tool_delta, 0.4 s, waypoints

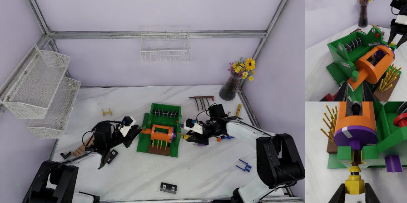R 185 790 426, -70 70 11, 16 0 99, 27. L -68 730 437, 76 26 59, 61 3 -79, 23. Camera 878, 0 77 64, 100 0 0

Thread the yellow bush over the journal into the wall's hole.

R506505502499500499473 L500500500500500500501
